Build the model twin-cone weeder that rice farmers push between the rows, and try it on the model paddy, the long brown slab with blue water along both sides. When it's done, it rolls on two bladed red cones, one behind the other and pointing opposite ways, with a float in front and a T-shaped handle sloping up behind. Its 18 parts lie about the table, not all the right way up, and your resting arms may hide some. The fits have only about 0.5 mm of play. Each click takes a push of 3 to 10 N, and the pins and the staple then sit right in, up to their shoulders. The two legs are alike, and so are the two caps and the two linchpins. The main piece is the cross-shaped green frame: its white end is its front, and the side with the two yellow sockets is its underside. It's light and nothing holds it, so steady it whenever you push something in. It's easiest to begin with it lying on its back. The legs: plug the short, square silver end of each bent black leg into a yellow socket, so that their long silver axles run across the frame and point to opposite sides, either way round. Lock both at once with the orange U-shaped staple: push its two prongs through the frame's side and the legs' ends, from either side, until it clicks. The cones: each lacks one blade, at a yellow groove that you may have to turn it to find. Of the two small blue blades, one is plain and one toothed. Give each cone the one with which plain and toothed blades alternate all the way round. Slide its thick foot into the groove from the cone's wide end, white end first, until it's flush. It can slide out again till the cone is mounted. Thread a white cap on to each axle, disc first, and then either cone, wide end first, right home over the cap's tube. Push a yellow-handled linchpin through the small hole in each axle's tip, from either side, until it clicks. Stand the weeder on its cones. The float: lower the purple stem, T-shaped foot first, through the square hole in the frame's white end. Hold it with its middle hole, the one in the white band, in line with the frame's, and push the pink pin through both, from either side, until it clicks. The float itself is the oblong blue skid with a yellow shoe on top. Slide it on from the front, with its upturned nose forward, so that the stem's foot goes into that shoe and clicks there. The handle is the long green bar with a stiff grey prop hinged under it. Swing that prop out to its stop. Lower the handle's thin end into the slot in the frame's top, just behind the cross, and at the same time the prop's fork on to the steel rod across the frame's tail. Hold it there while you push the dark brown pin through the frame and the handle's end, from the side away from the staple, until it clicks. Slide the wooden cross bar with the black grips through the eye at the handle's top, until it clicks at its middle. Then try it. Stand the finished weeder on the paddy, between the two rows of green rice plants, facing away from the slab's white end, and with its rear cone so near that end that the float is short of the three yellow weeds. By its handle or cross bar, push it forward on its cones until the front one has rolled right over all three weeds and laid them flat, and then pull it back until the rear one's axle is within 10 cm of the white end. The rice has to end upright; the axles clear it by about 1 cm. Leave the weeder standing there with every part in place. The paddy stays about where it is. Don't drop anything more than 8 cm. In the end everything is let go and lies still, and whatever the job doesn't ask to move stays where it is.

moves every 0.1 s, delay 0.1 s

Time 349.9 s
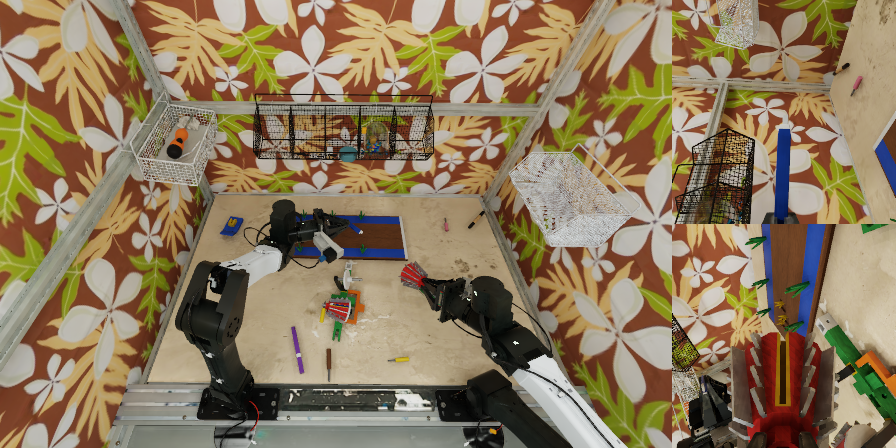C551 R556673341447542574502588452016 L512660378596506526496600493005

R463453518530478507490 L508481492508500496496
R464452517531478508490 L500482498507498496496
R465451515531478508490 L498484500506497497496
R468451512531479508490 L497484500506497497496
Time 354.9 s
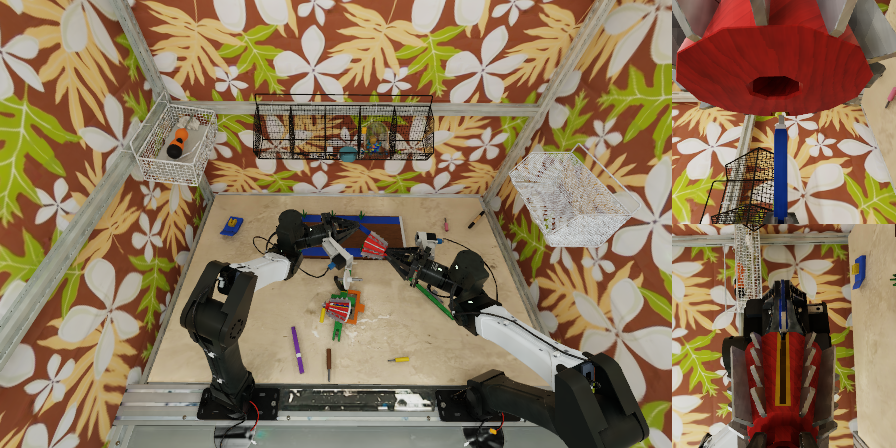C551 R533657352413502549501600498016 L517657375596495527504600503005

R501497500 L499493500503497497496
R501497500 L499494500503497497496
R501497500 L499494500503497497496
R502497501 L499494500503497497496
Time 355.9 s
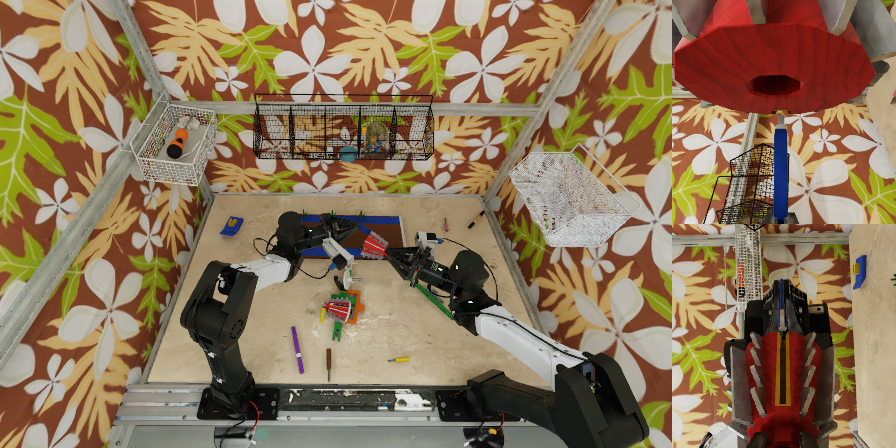C551 R533657352413502549501600498016 L516656375595493529506600505005

R501498500 L500496500
L500496500
R501498500 L500496499
L500496499
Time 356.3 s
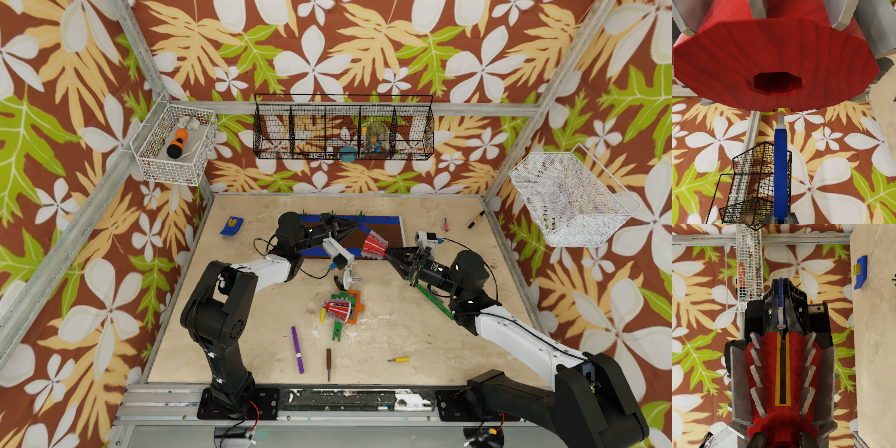C551 R533656352413501549501600499016 L517656375595493530506600505005

L500496499
L499496499
L499497499
L499497499
L499497499
L499497499
L499497499
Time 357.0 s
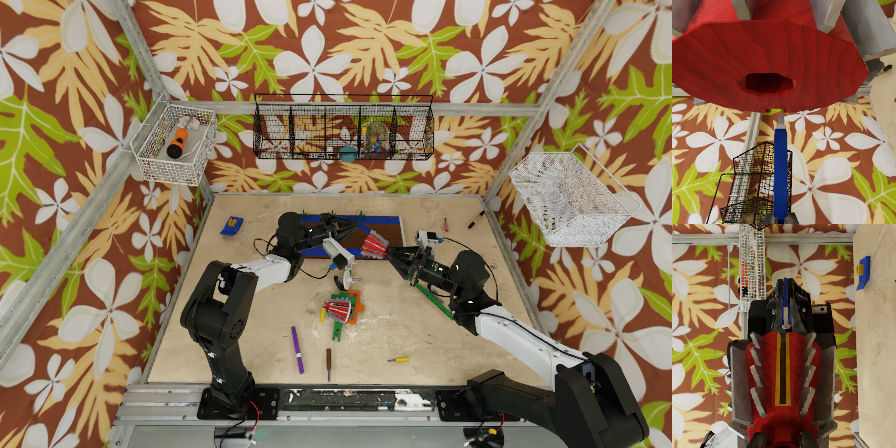C551 R533656352413500549500600500016 L517656375595493530506600505005

L499497499
L500497500
L500496499
L499496498
L499496498
L499496498
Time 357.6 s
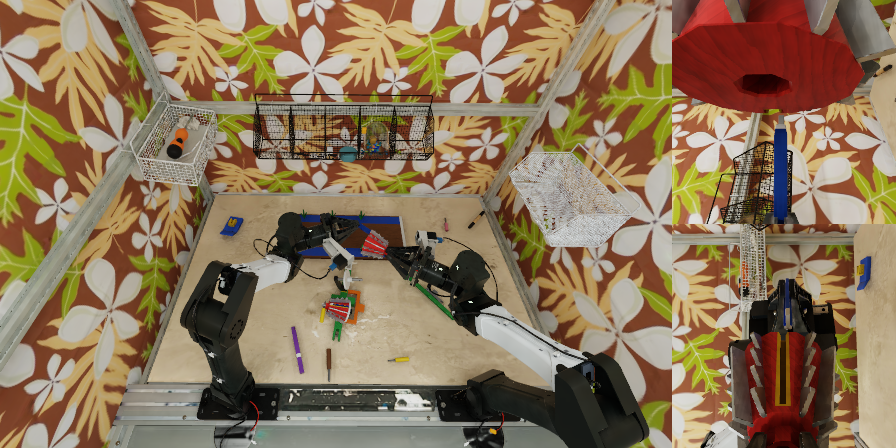C551 R533656352413500549500600500016 L516657375595493530506600505005

L500495498
L500494498
L500495498
L500495498
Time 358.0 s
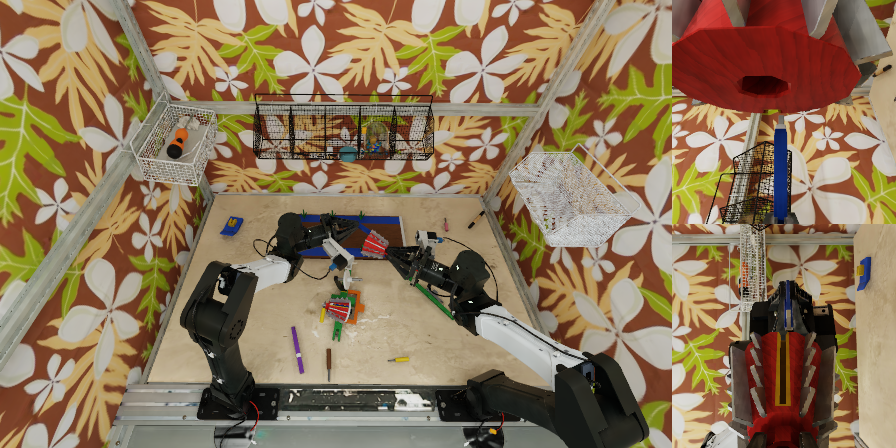C551 R533656352413500549500600500016 L516656375595493530506600505005

L500496498
L500496498
L500496499
L500496499
L500496499
L500496499
L500496499
L500496499
L500496499
L500496499
L500497499
L500498499
hold
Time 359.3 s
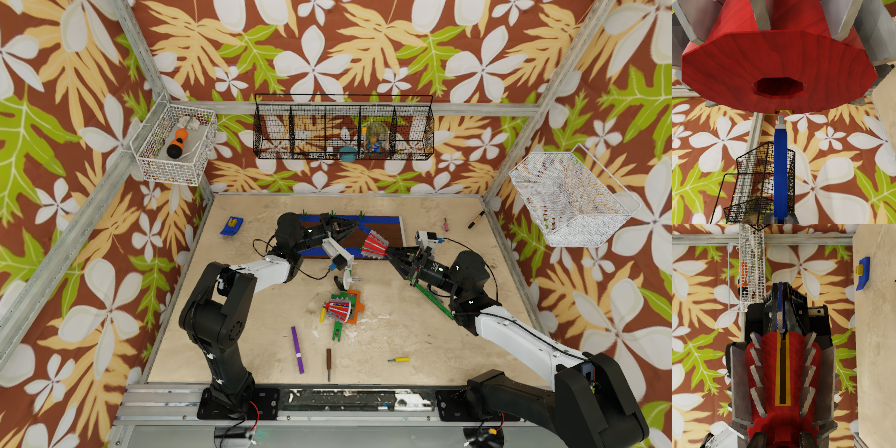C551 R533656352413501549501600500016 L516655374595492530506600506005

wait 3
L501502500
L501504500499500500496
L501504500
L501504500
L501504500
L501503500
L500503501
L500503501
L500503501
L500503501
L500503501
L500503501
L500503501
L500503501
L500503501
L500503501
L500503501
L500503501
L500503501
L500503501
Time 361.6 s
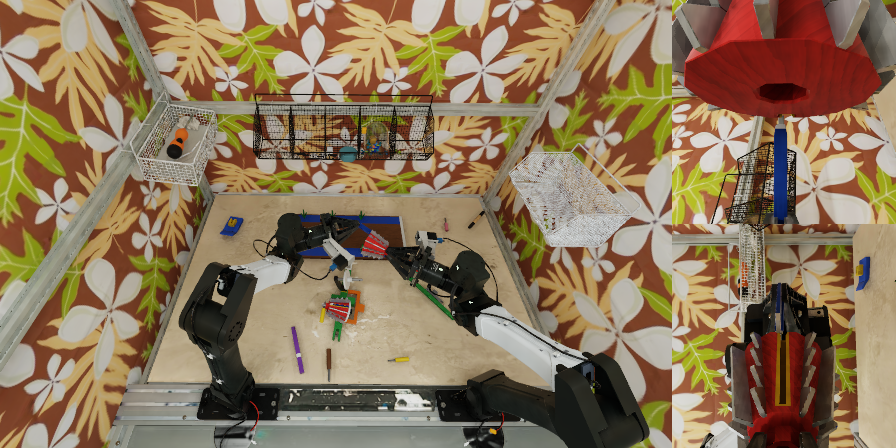C551 R533656352413501549501600500016 L517655374595492530507600506005

L500503501
hold
hold
hold
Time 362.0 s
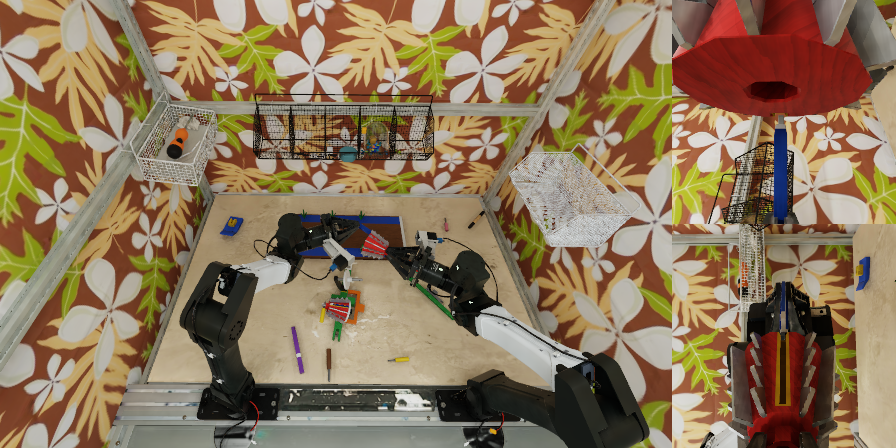C551 R533656352413501549501600500016 L517656374595492530507600505005

hold
L501500498
L504500495
L505500494
L504498495
L502496497
L502496498
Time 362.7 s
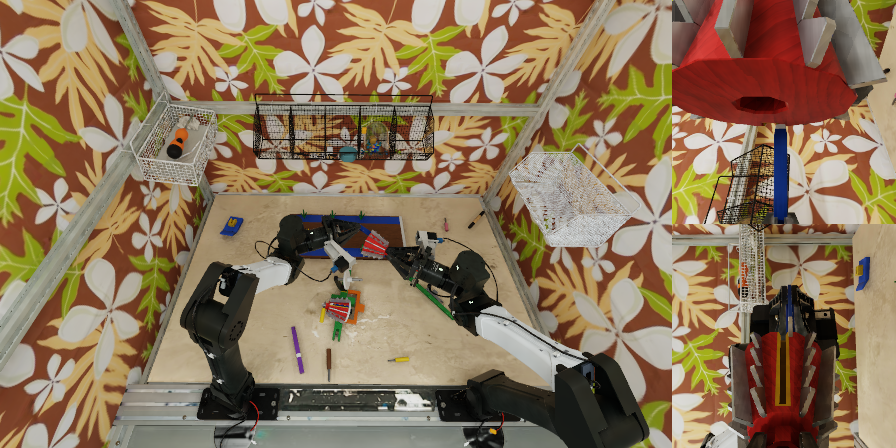C551 R533656352413501550501600500016 L517657373595493530506600504005

L502495498
L502495498
L502495498
L502495498
L502495498
L501495498
L501496497
L501496497
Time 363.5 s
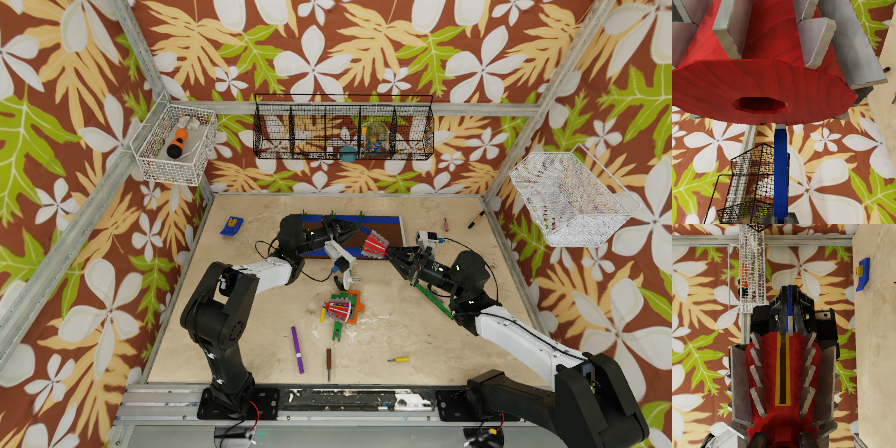C551 R533656352413501550501600500016 L518657373595493531506600504005

L501496497
L501496497
L501496497
L501496497
L501496497
L501496497
L501496497
L500496497
L500497498
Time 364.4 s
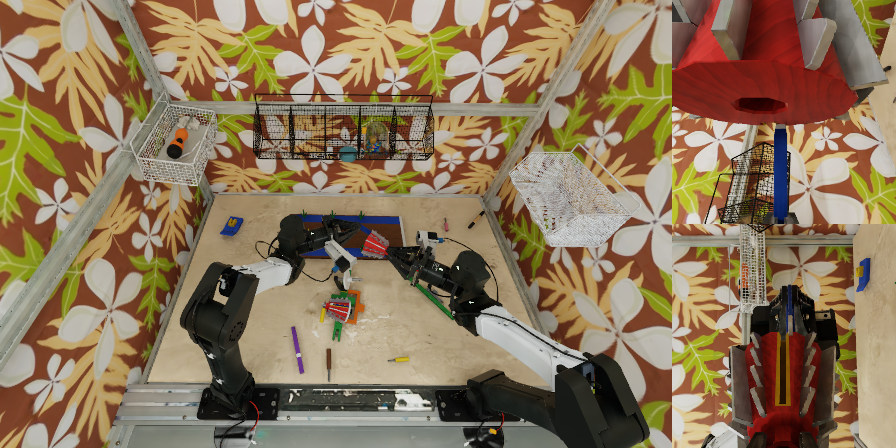C551 R533656352413500550500600500016 L518657373595492531506600505005

L500498498
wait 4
L503499497
L505499495
L504499495
